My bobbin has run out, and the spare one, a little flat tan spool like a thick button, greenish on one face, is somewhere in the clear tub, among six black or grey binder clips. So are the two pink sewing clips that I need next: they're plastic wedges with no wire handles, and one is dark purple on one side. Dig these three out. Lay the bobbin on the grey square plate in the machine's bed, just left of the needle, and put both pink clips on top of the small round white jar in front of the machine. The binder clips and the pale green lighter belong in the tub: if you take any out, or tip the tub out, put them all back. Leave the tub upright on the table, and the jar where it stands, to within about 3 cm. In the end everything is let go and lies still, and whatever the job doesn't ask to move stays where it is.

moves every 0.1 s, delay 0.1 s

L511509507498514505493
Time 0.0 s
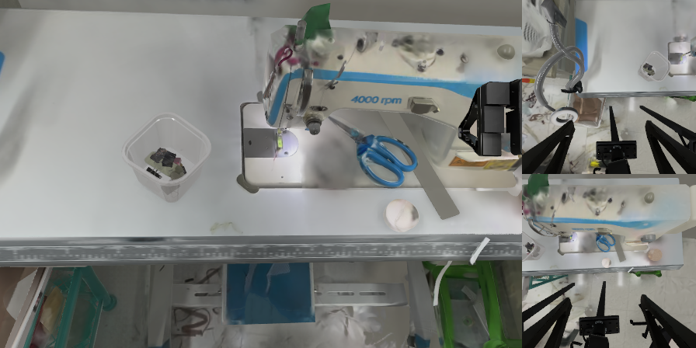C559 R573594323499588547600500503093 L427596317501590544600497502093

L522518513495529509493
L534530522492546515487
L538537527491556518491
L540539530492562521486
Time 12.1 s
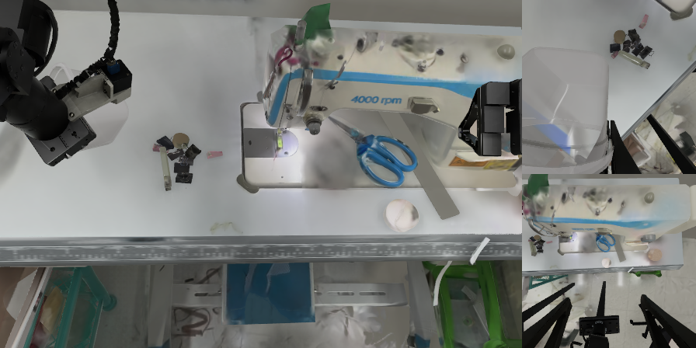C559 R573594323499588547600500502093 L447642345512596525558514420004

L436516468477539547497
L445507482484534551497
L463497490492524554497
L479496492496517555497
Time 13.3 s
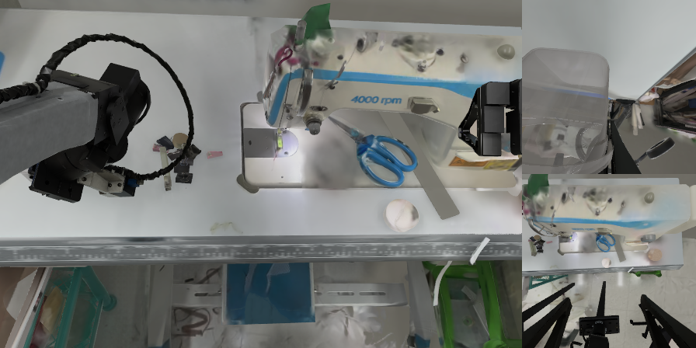C559 R573594323499588547600500503093 L431654338433572515494515401004

L494501489497498504497
L494501489497498504497
L494500490497498504497
L493500489497498504497
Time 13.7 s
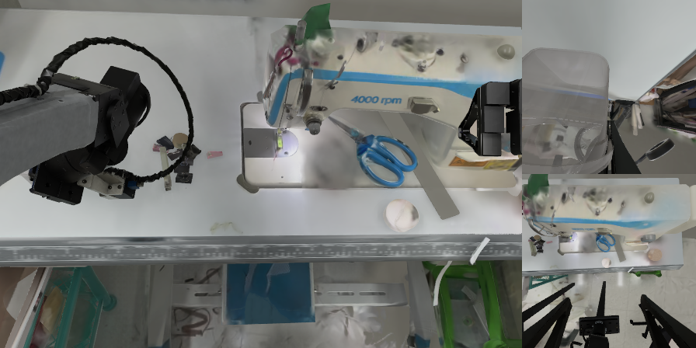C559 R573594323499588547600500502093 L431654338432572515494515401004

L494500490496499503497
L495500491496499503497
L497500494497499502497
L498500497
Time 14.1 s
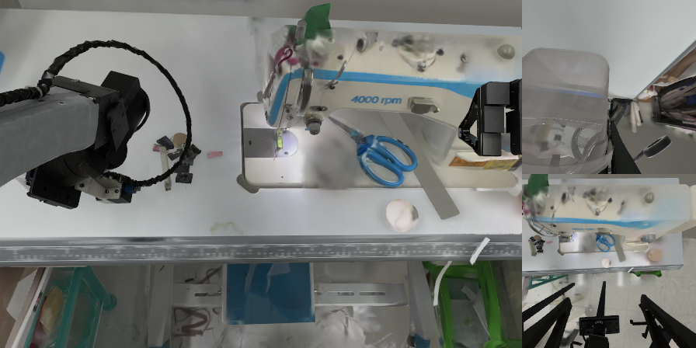C559 R573594323499588547600500502093 L430654336430571513495513401004

hold
hold
hold
hold
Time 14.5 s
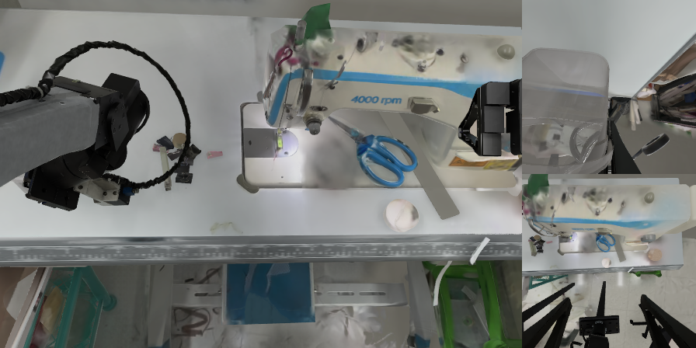C559 R573594323499588547600500502093 L429654336429570512495512401004

L501501500500501499517
L501501500500501499517
L501501500500500499513
hold
hold
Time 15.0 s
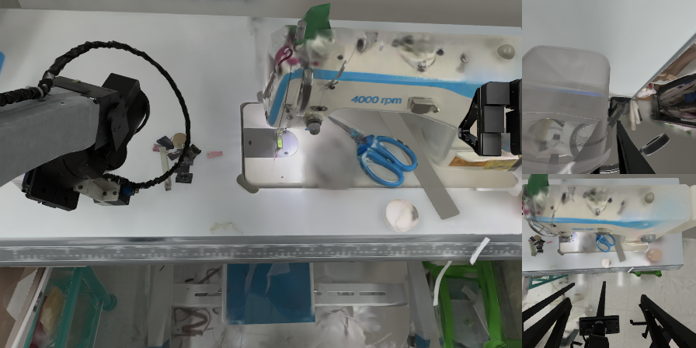C559 R573594323499588547600500502093 L429654336429570512495512401019

hold
L503478503507500495509
L506456506513500491509
L512447506509497477510
L517443506503494464505
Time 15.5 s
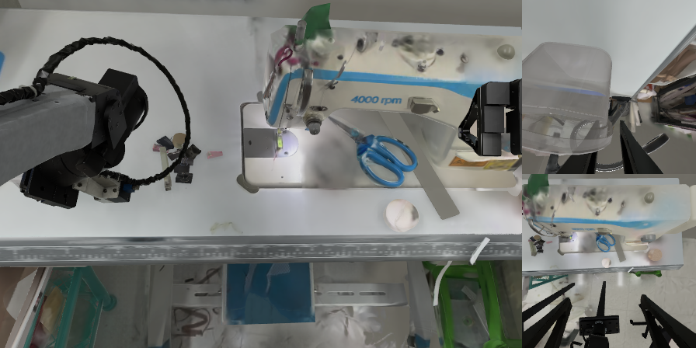C559 R573594323499588547600500502093 L431648336434574515497517401030

L522457504494488452505
L527474494485486444500
L542495490490475447500
L557510491497464451500
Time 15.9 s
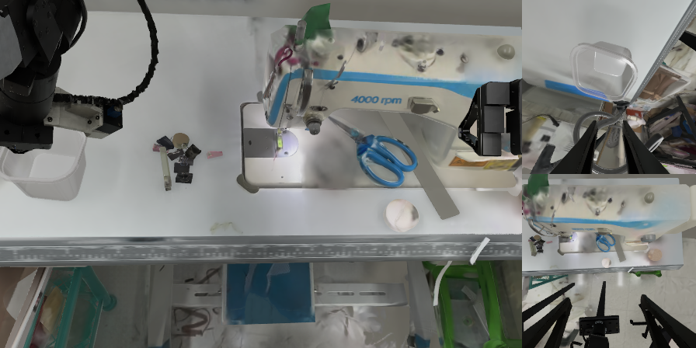C559 R573594323499588547600500502093 L432634342472596507521514403035

L573510500507453456500
L581501514517445459500
L580506525521439466500
L576508532523436472500
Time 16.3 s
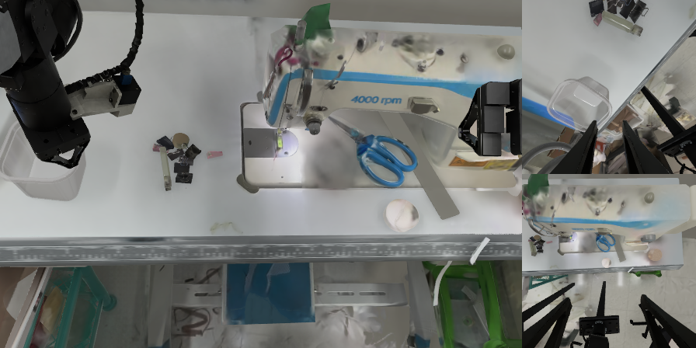C559 R573594323499588547600500502093 L449641339500600504560503420035

L568517536522437479506
L561525537520439485506
L544522531515454490505
L529520525510467494500
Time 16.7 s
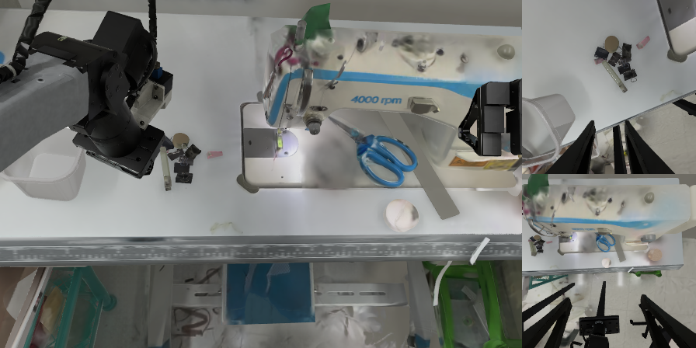C559 R573594323499588547600500502093 L471650343507598520593501462040

L514513518507479496500
L506507514506486498500
L505501511505492498500
L504499510505495499500
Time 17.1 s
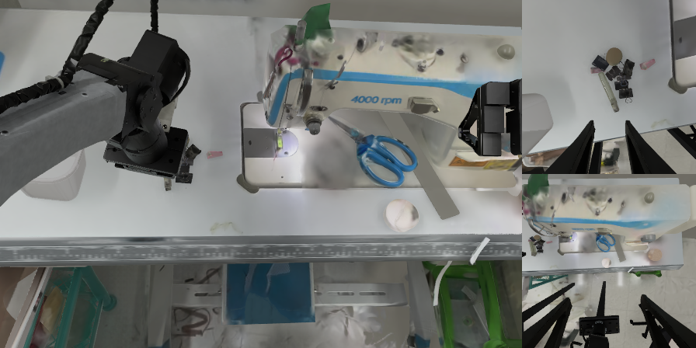C559 R573594323499588547600500502093 L475656347504597525599500483042

L505499508504497499500
L505498508504498499500
L505498507504499499500
L505497507504499499500
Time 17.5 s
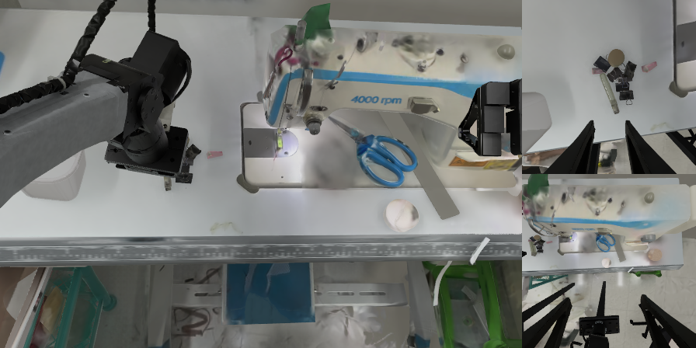C559 R573594323499588547600500502093 L476656347504597525599500485042

L504497506504499499500
L502498505
L501499503
hold
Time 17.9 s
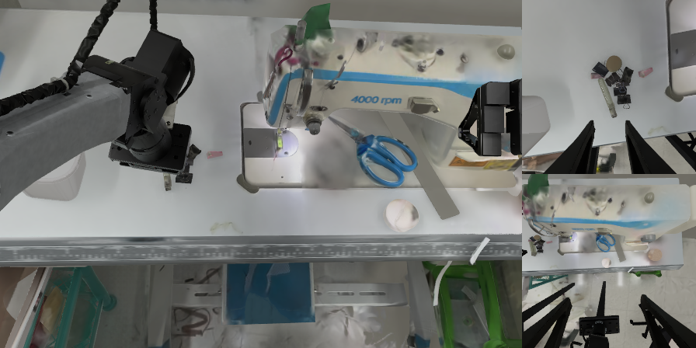C559 R573594323499588547600500502093 L477655349505596529599499486042

hold
hold
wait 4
L500504505499490497491
L501509511498479494491
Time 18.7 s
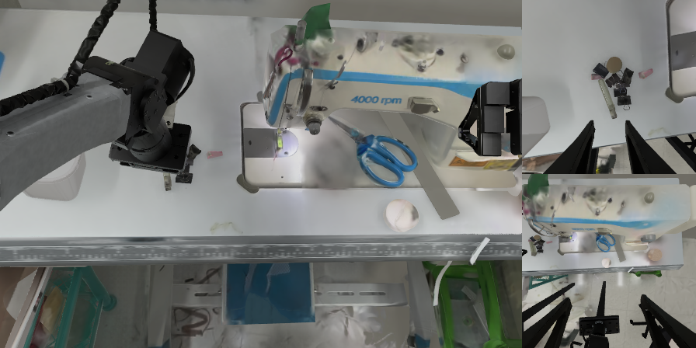C559 R573594323499588547600500502093 L477656349505596529599499488038

L501512515497473492489
L502511519498471492494
L501512514498479495500
L500514509497486497500
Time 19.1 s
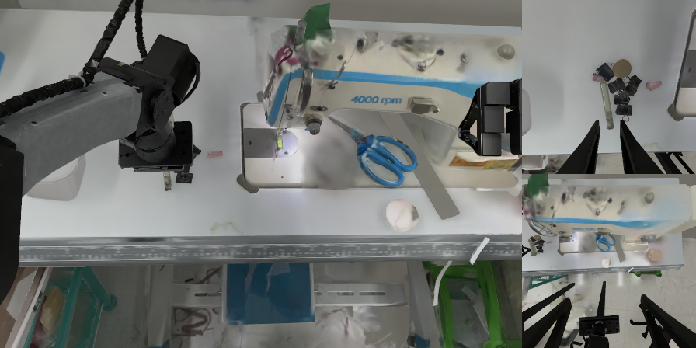C559 R573594323499588547600500502093 L478661351503597525599494512028

L498516504496492500500
L497517502496496501500
L498511503497497501500
L498506504
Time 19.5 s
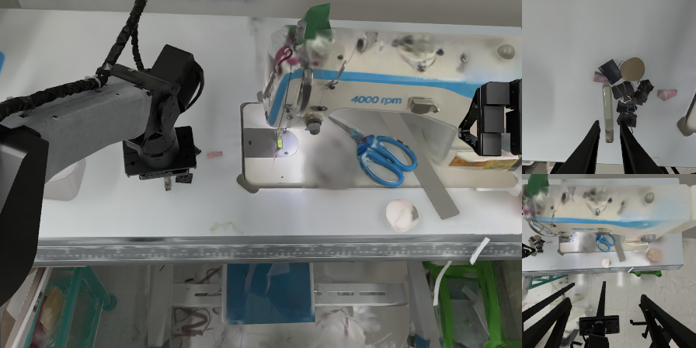C559 R573594323499588547600500502093 L477668350501598520598495517028

L498501506
L499499506
L499499505
L498499505
L498499505
L499499505
L498499505
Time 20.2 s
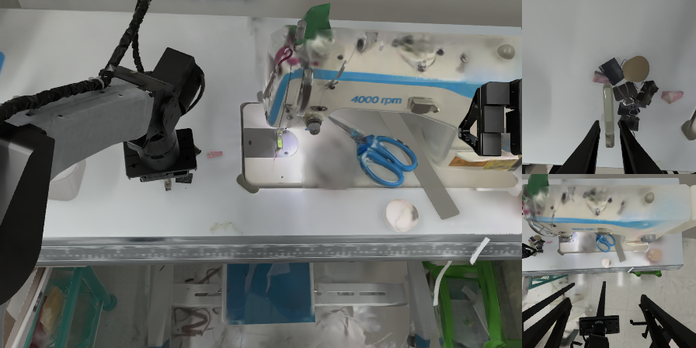C559 R573594323499588547600500502093 L477668351501598520598495518028

L498499503
L497499501
L498500500
hold
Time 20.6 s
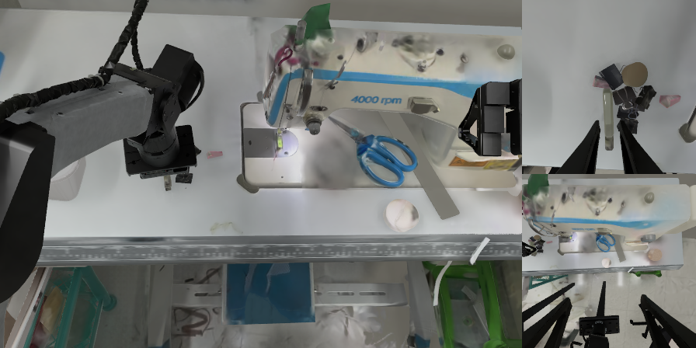C559 R573594323499588547600500502093 L477668352501598521598495519028

hold
hold
hold
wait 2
L500500500500501500479
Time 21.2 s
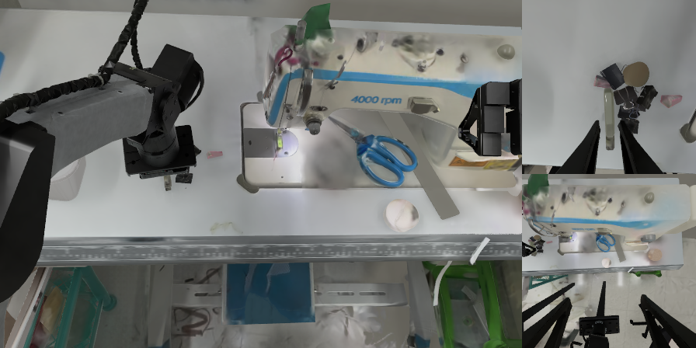C559 R573594323499588547600500502093 L477668352501598520598496519028

L500500500500501500479
L500500500500501500490
hold
hold
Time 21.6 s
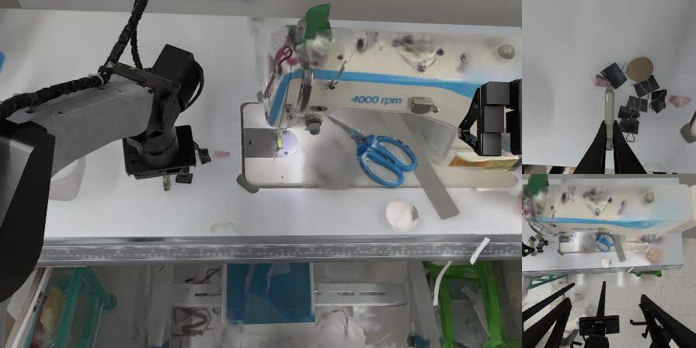C559 R573594323499588547600500502093 L477668352501598520598496519010

hold
L502472504507500497490
L504444509514500494490
L500428508517502493491
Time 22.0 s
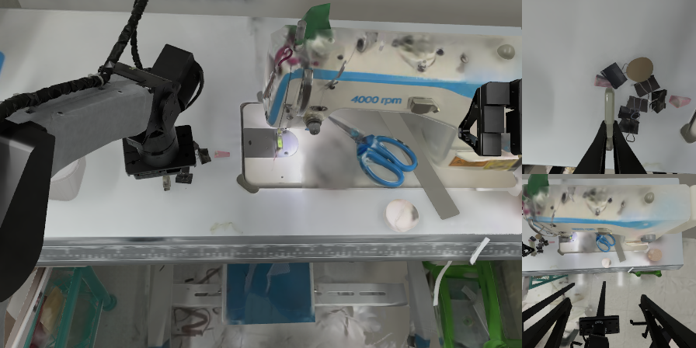C559 R573594323499588547600500502093 L477666352501598522598495519010

L496418506517504493491
L466440493502508498491
L438467480486512503491
L417487477481512506491
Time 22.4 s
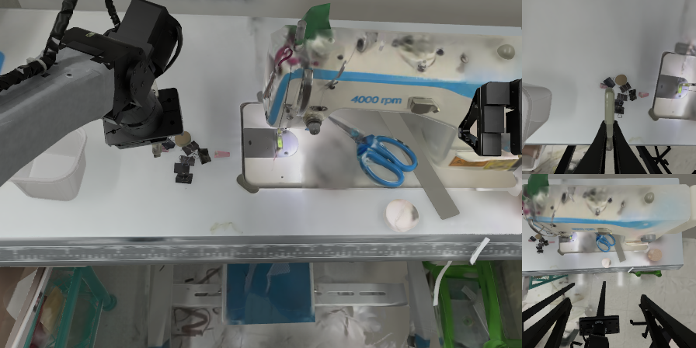C559 R573594323499588547600500502093 L468645355505595531598490515010

L412495475481513507491
L422504479486513506491
L431507488490513505491
L460526497496510502491
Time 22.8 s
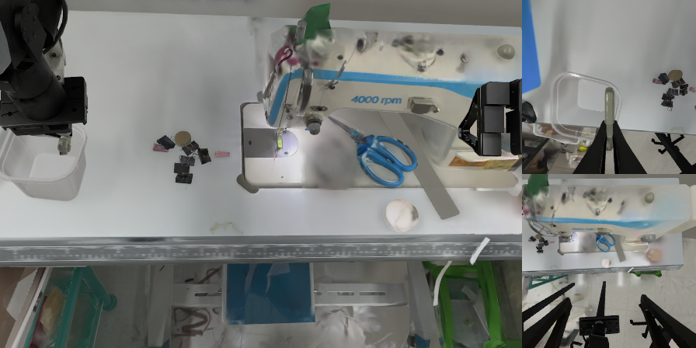C559 R573594323499588547600500502093 L437644351498599516599500512010

L483542505501507500491
L503550499500505498491
L511550494497504498491
L510536497499503498491
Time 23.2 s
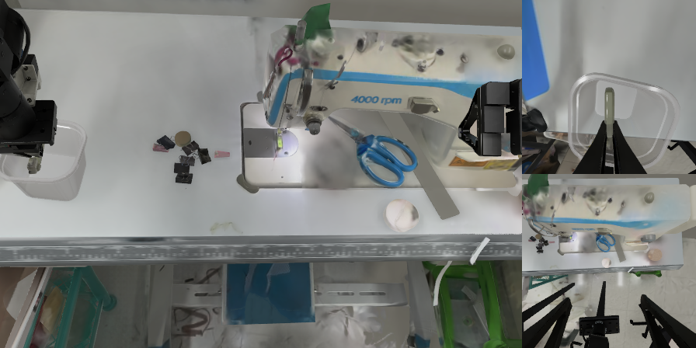C559 R573594323499588547600500502093 L430659348497599511600502510010

L510523502501503498491
L508512504503502498504
L508508504503502498500
L508505500501502498514
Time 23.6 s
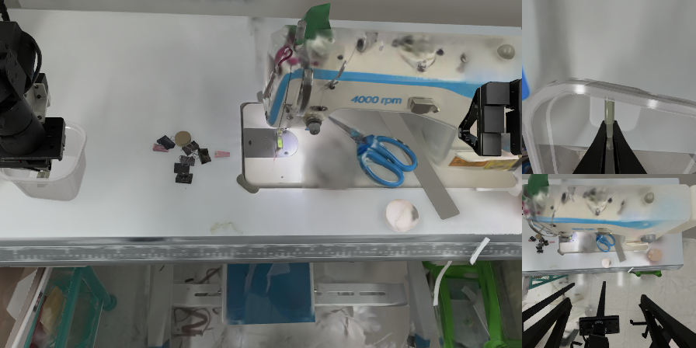C559 R573594323499588547600500502093 L431663349497599512600502509010

L508503498500502498511
L509472502509502498507
L510441506517502499500
L523425503520502498504
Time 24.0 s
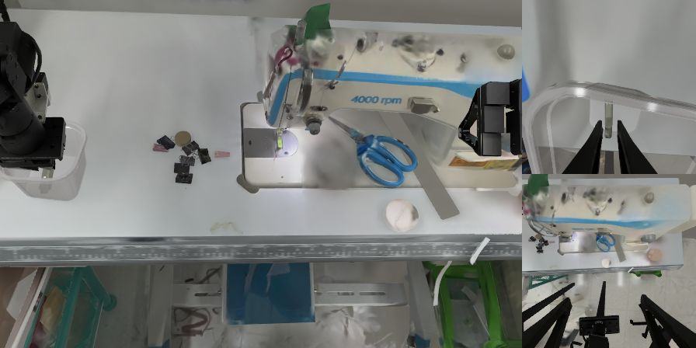C559 R573594323499588547600500502093 L431662349497599513600502509021

L537418500520502497500
L567447494508504495516
L589477492496505493514
L595508493492505494515
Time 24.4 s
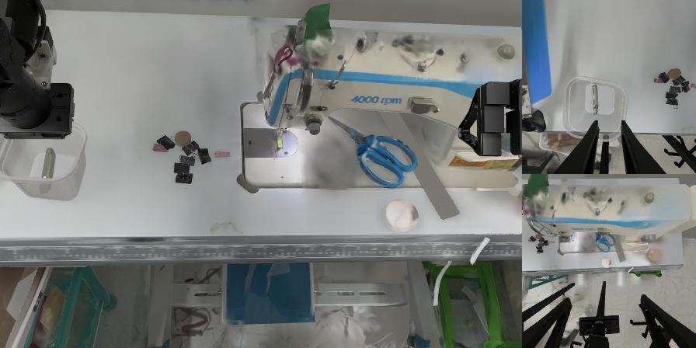C559 R573594323499588547600500502093 L448639351501595531600498502038

L590529492491503495508
L574545492496500497505
L566548498502499499500
L546539500505498500500
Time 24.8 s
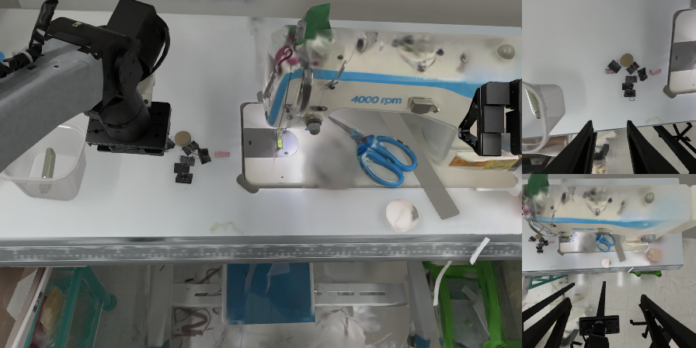C559 R573594323499588547600500502093 L473649348505597522600496494046

L531533499503499500500
L515521500
L507513501502498500500
L504507500
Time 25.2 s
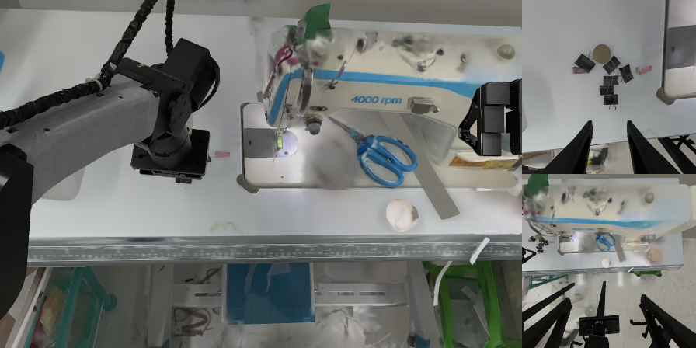C559 R573594323499588547600500502093 L483659347505597523600497493046

L503505499
L502505497
L502505496
L502505496
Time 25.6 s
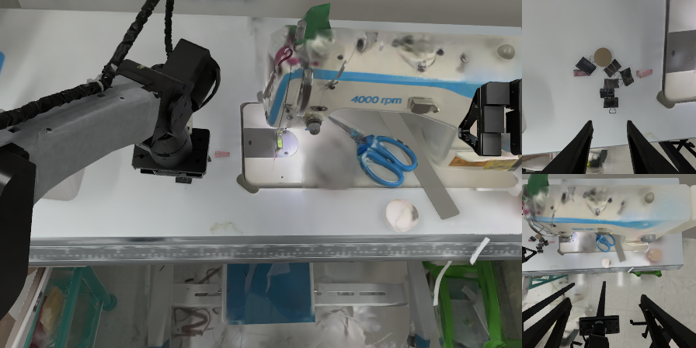C559 R573594323499588547600500502093 L483659348504597524600497494046

L502505496
L503504497
L503502499
hold
